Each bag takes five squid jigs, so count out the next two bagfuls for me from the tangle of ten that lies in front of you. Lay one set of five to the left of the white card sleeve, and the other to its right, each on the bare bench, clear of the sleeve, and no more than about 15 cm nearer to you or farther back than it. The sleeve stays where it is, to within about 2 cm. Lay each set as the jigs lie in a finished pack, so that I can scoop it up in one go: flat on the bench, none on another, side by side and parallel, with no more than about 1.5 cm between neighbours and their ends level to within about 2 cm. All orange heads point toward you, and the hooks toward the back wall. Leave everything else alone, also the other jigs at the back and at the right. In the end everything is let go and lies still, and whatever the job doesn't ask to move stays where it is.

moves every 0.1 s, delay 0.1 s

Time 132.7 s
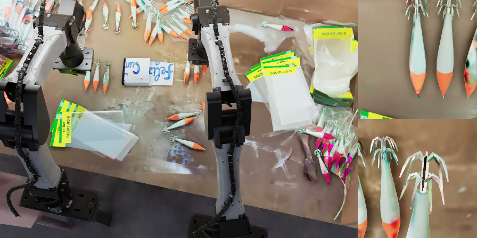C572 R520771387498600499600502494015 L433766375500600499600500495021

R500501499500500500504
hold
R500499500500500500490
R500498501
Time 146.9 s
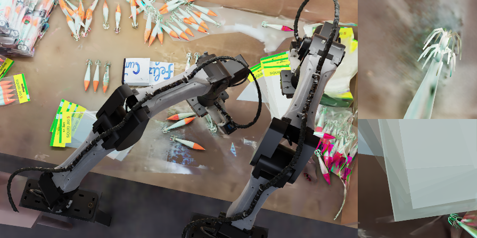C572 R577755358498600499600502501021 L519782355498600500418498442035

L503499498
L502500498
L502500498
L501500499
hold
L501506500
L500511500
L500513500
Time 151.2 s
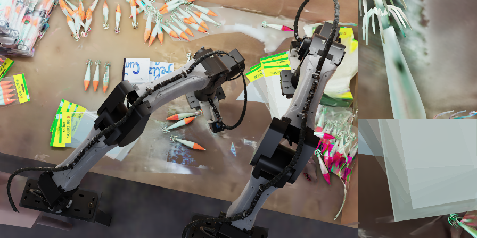C572 R577755358498600499600502501021 L517786359497600498406496466022

L510502496502500497500
L509500497502500497500
L508500496502499497500
L508500497502499498500
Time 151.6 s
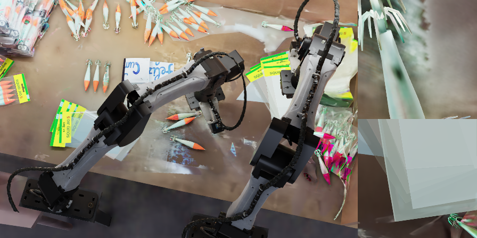C572 R577755358498600499600502501021 L517786359497600498406497466022

L509500497502500498500
L508500497
L508500497
L508500497
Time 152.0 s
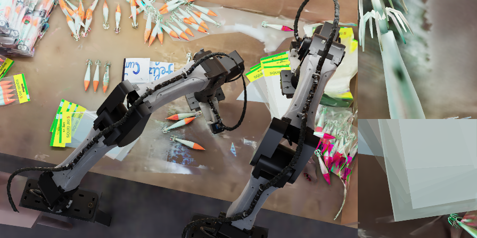C572 R577755358498600499600502501021 L517786359497600499406497466022

L507500497
L506500498
L503500499
L503500499
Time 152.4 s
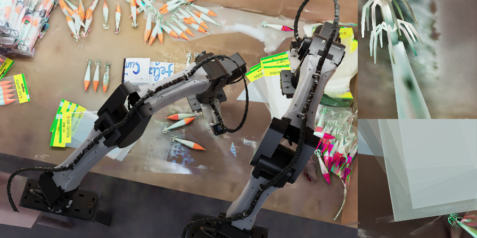C572 R577755358498600499600502501021 L518786358497600500406498466022

L503500499500500498487
L502500499499500499487
L501500498499500499493
L499499498
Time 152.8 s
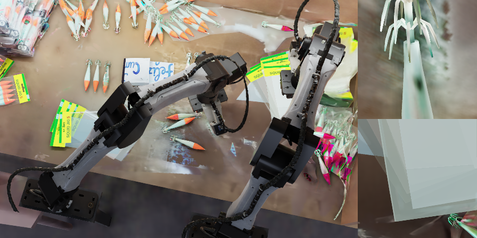C572 R577755358498600499600502501021 L519786359499600501406500466013

L499499498
L499499498
L499499498499500500505
L499500498
L499500498
L499500499
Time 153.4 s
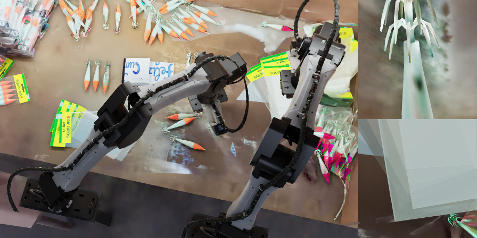C572 R577755358498600499600502501021 L519786358500600501406500466013

L498500499
hold
L498492499
L498485500
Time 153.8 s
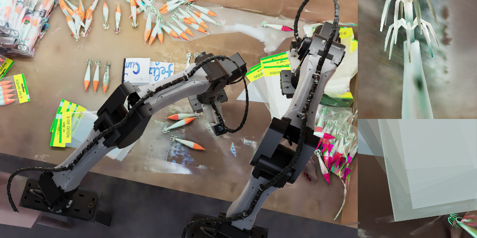C572 R577755358498600499600502501021 L520786358500600500406500466013

L498467500
L499449503501499501500
L482440509503483500500
L459443511502467501500
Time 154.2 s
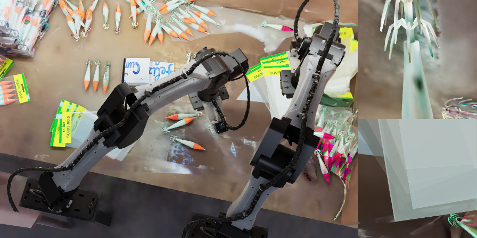C572 R577755358498600499600502501021 L521776358502600500407502464013

R487500495500493500524 L433464511500451504500
R473501490500487500524 L424473522502440502500
R447502480500474500513 L424483528504433500500
R430496474502463499500 L431489530507432499500
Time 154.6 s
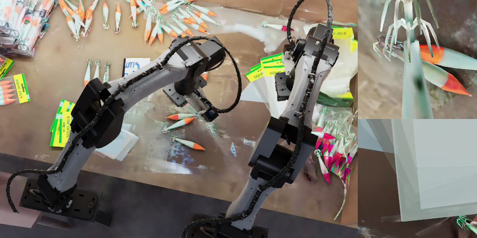C572 R569759355497600495599504511045 L497768358496600493437492423013

R420491472505456499500 L436492531508432499500
R419492473506454499500 L438491531509432499500
R420497473505453500500 L436491532509431499500
R421501472504454500500 L434491531509431500500
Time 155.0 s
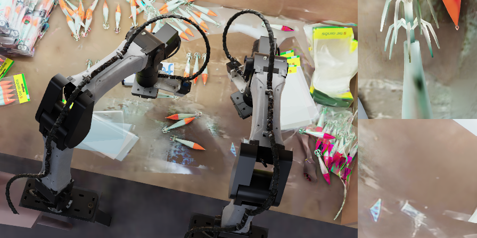C572 R540757345499600496583503556045 L474769362497600492501492400013

R422503471503454500500 L432491530509431500500
R423502471503456501500 L432491530509432501500
R438501476502464501500 L431492529508432502500
R452501480502471501500 L430492529508433503500
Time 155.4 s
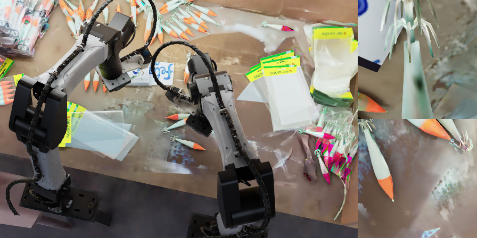C572 R512758336501600497546502589045 L452768368500600493565494424013

R476500488501484501500 L429495527507434503500
R492500493501492501500 L429496525506436503500
R501499496 L445504521506450504500
R502499497 L462512518506465504500
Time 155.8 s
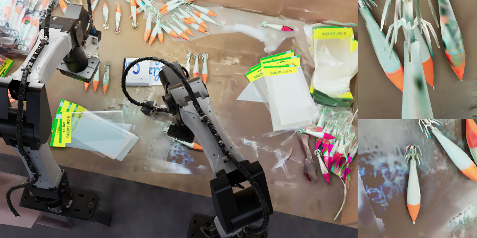C572 R505758334501600498534502594045 L431769373503600494598496479013

R502499496 L480511514505481504500
R502499496 L488506513505490504500
R502499496 L490501514505495504500
R501498498 L490501512504496504500
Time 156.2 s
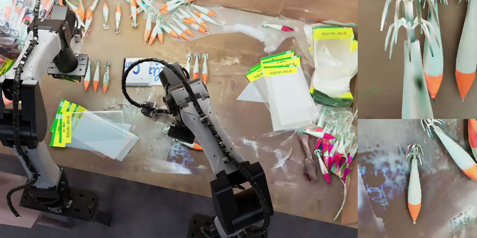C572 R505758333501600498533502594045 L429772374504600496600496492013

L490501511504497504500
L490501510503498504500
L490501508503498504500
L491500506502499504500
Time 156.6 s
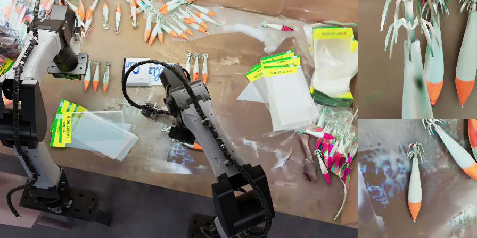C572 R506758333501600499532501595045 L428772375503600497600497494013

L494499505501499503500
L496499503
L498499503
L499497503
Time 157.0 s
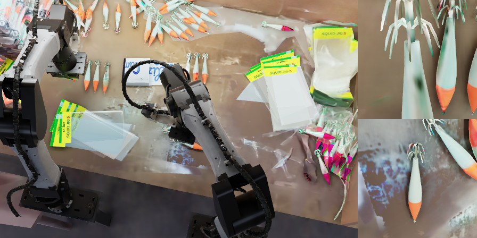C572 R506758333501600499532501595045 L426773375501600497600499495013

L500497502
L501498501
hold
hold
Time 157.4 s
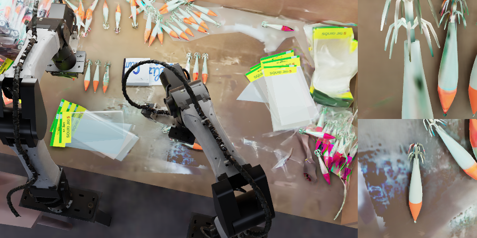C572 R505758333500600498532501595045 L426772376500600499600500495013

R506512498500502500491 L499510497500502500500
R513523496500503500491 L497521494501503500500
R515544495500503500495 L497530492500504500500
R513556499 L497533492500504500500
R504551505504500501500 L499525497501503500500
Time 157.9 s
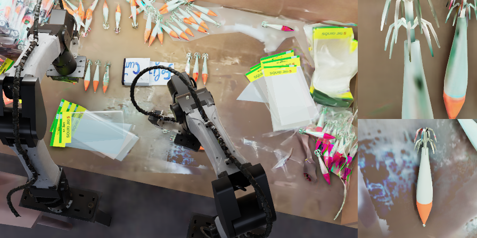C572 R511770328502600494536505593037 L426779374500600498600500494013

R498542512505499501500 L500522500
R495529516505499501500 L500516500
R496523513504499501500 L500514498
R498516508 L501513496
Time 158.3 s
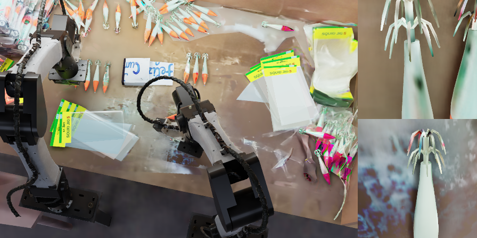C572 R511781329500600497536503593037 L426783375500600500600500494013

R499513505 L501513494498503500500
R499511503 L501511494498502500500
R499511502 L501509493498502500500
R499509500 L501507493498502500500
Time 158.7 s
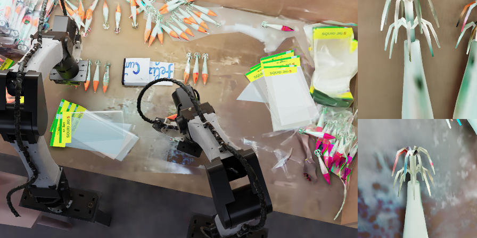C572 R511783331500600500536501593037 L426784376500600501600500493013

R499507500 L501507493498502500500
R500506499 L501506493498502500500
R500506499 L501506492497502500500
R500506498 L501505493498502500500
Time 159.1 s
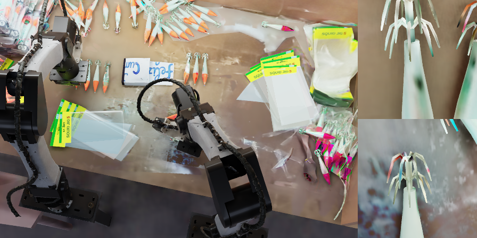C572 R510784331499600500536500593037 L426785375500600500600500493013

R500506498 L501503496
R500504498 L501502497
R500502499
hold
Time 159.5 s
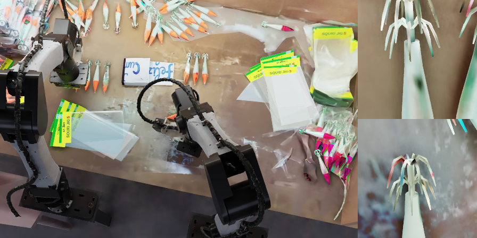C572 R511785331500600498536502593037 L426786374500600499600500492013

hold
hold
R500500500500499500473 L501500500500500500514
R500500500500499500473 L501499500500500500507
R500500500500499500486
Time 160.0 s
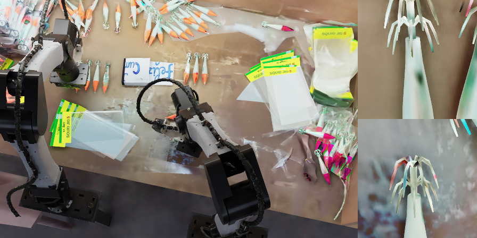C572 R510785331500600498535502594014 L426786374500600499600500492023

R500500500500500500495
R500500500500500500495
R500500500500500500495
R500492500500500500505 L500492500
R500484500 L500484501
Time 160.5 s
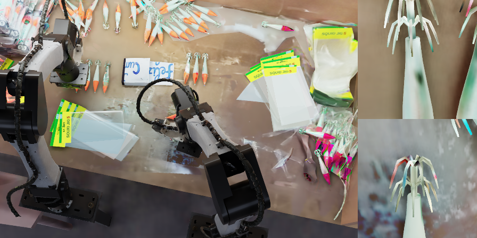C572 R510785331500600498535502594014 L426786374500600499600500492020

R501465501 L500465502
R500446503501501500500 L500447503
R506438526502516500500 L500439504
R514441544501531500500 L500440500
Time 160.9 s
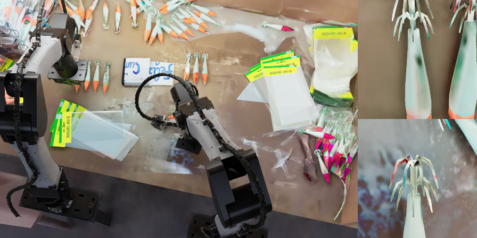C572 R509773334499600500536500593014 L426776376500600500600500492020

R523464561498547499500 L500460494
R530487567495556499500 L500478491
R530501568494561500500 L500489491
R528501570495563500500 L500490496
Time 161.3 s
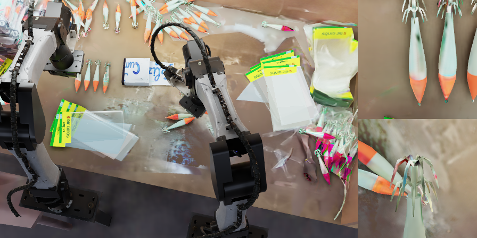C572 R517766359499600500575501566014 L426769375500600498600500492020

R526498573498564500500 L500490499
R525498572498564500500 L500490501
R520509547497550500500 L500491503
R515520522495536500500 L500494503
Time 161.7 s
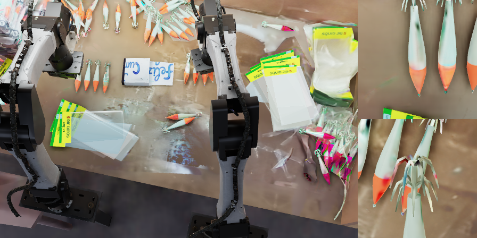C572 R524768387498600505599501514014 L426767374500600498600500492020

R509516498493522500500 L500498502
R505505497497513500500
R503496501500508500500
R503493502501506500500
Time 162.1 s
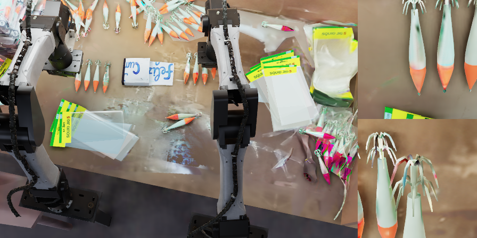C572 R526773386499600498600501498014 L426766374500600499600500492020

R503493502501504500500
R503493502501504500500
R503495502
R502497500
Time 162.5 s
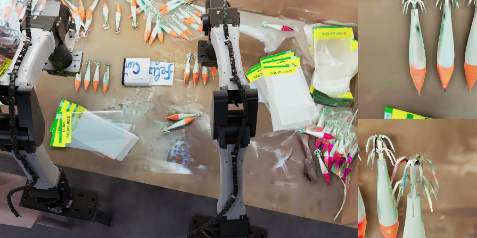C572 R526772386499600499600501495014 L426766374500600499600500492020

hold
hold
hold
hold
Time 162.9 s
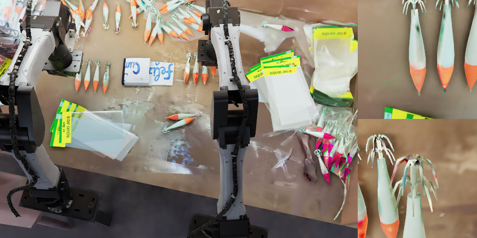C572 R526772386499600499600501494014 L426766374500600499600500492020

hold
R500510500501498500500
R500521500
R500527499
R499523503502498500500
R499515508504498500500
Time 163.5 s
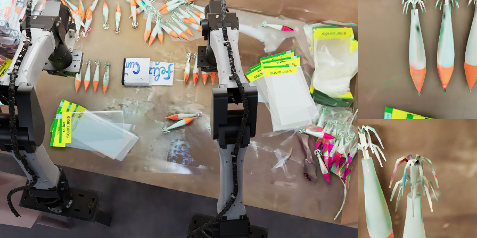C572 R527780384499600495600501494014 L426766374500600499600500492020

R500511508505498500500
R500511505503498500500
R500510502
R500507504
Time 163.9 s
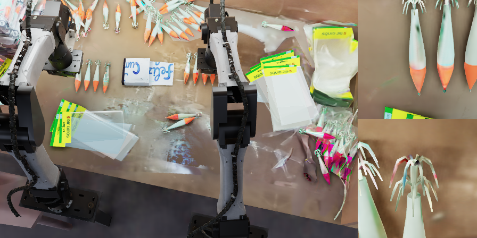C572 R527782385499600498600501494014 L426766374500600499600500492020

R501508502
R501507501
R500506500
R500505500
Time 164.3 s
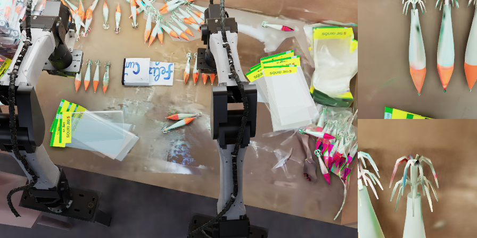C572 R526783386499600499600501494014 L426766374500600499600500492020

R500505500
R500504500
R500503500
R500502500
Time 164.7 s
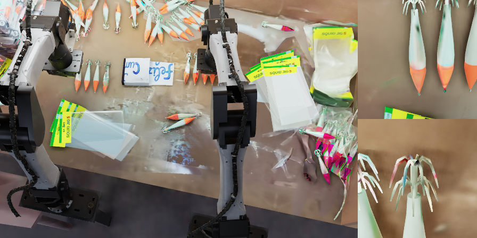C572 R526784386499600499600501495014 L426766374500600499600500492020

hold
hold
hold
hold
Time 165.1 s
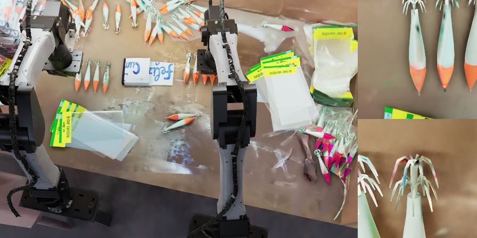C572 R526784386499600499600501496014 L426766374500600499600500492020

hold
R500499500500500500514
R500499500500500500506
R500490500 L513500496500506500525
R500482500 L525499492499512500525
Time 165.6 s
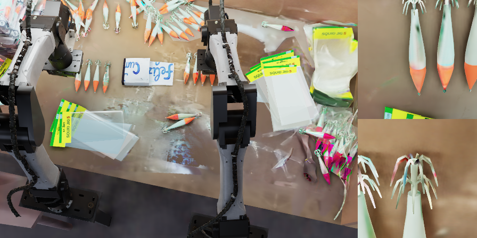C572 R526784386499600499600501496020 L426766374500600499600500491031

R503461499 L549496484499524500513
R505442499 L565494478500533500500
R526435489 L575491474500540500500
R548436476 L577488472501542499500
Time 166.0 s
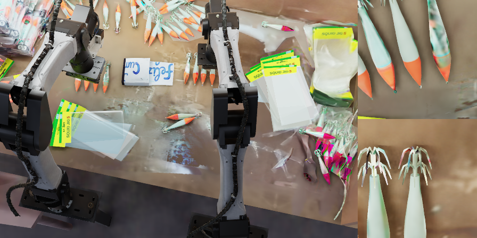C572 R528773388498600501600502497020 L446766369500600498592499461044

R567447464 L576486473501542499500
R575453462 L576484475501542499500
R560465466 L578485477501542499500
R543475473499496500500 L577492476499542501500
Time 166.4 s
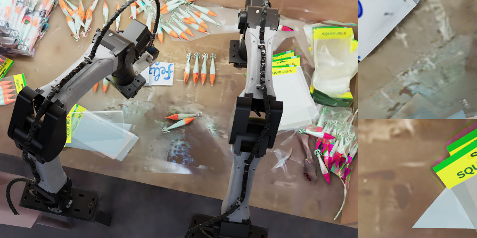C572 R553759378499600500600501490020 L474762360501600501564500423044

R518485483499495500500 L574496474498542502500
R502490490499495500500 L571495475498541502500
R496491494499496500500 L556494479498535502500
R496490496 L542495483498528502500
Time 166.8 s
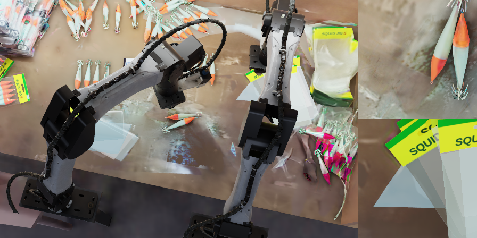C572 R559758375498600499600501493020 L500760353502600501525501403044

R497490496 L519498489498517503500
R497490497 L504499494498509503500
R497490499 L497500497498504503500
R498490500 L497500498499503502500
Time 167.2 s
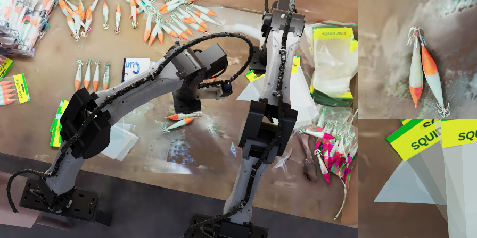C572 R558757374498600497600502495020 L505760350500600500512500401044

R499492501
R500495501
hold
hold
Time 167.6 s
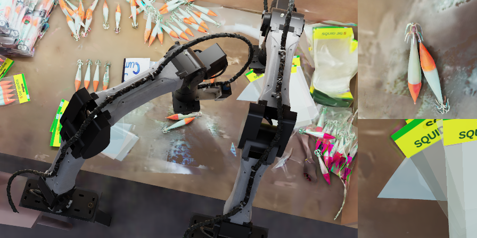C572 R558755374498600499600501495020 L505760350500600500510500401044

hold
hold
hold
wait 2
L490511501500499500477
